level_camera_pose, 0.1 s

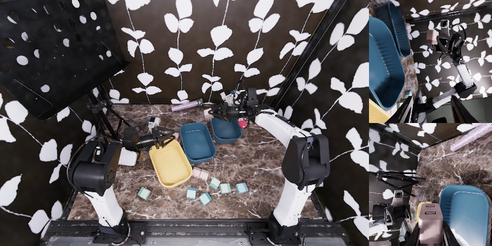R 143 569 532, -84 43 32, 51 82 26, 28. L -49 599 421, 96 -3 27, 1 -99 -15, 54. Camera 789, 1 77 64, 100 -1 0
R536642383416543532551582526028 L488650355596497527501401485054

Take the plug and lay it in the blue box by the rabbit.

R544651385430566528571567522000 L486649354596497526501401485054
